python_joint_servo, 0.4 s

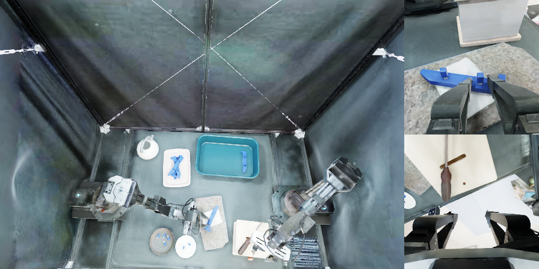R joints 41 -21 30 8 60 158, -236 -240 202, -32 17 -93, -48 -88 0, 45. L joints -10 26 40 0 -46 0, -96 -30 48, -18 -92 -35, -98 19 0, 18. Camera -219 19 1258, 45 -1 -89, 2 -100 2
right.servo_j([0.714, -0.370, 0.526, 0.132, 1.050, 2.762])
right.gripper.move(0.045)
left.servo_j([-0.177, 0.445, 0.707, 0.000, -0.804, 0.006])
left.gripper.move(0.018)

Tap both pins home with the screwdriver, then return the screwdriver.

right.servo_j([0.668, -0.350, 0.560, 0.131, 0.994, 2.772])
right.gripper.move(0.046)
left.servo_j([-0.176, 0.365, 0.776, 0.002, -0.794, 0.002])
